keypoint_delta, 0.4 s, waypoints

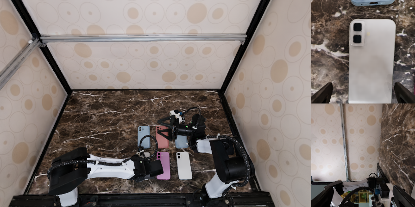R 28 699 432, -99 2 15, 1 100 -2, 94. L -72 872 277, -6 92 38, 100 5 2, 94. Camera 900, 1 77 64, 100 -1 0

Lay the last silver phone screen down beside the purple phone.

R500500500500496500500505500 L502463501512497499503505499
